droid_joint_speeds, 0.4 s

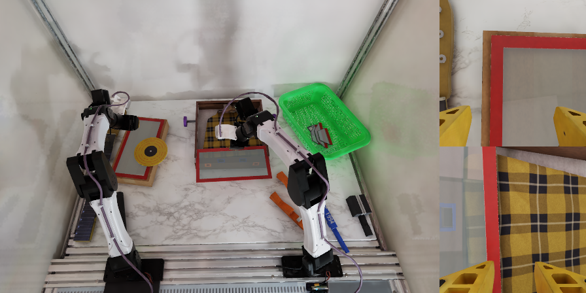R joints 26 125 110 -51 -15 -66, 454 -44 122, 25 41 -88, 96 1 28, 31. L joints 14 131 117 -48 14 18, 555 391 119, 51 -13 -85, -15 -99 5, 60. Camera -104 1 986, 52 0 -85, -2 -100 -1

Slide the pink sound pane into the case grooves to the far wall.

[0.00, -0.01, 0.01, -0.01, 0.00, 0.00, 0.67, 0.00, 0.00, 0.00, 0.00, 0.00, 0.00, 0.35]
